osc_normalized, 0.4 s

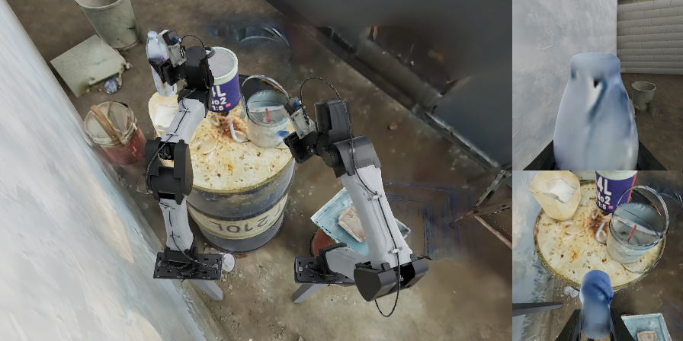R 277 -77 1191, 56 48 -67, 65 -76 -1, 25. L 545 314 1219, 56 83 1, 82 -56 -6, 61. Camera -181 -3 1861, 47 2 -88, 3 -100 0

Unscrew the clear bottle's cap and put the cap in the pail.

[-0.002, -0.001, 0.003, 0.000, 0.000, 0.000, 1.00, 0.025, 0.063, -0.006, -0.023, -0.007, 0.089, 0.53]
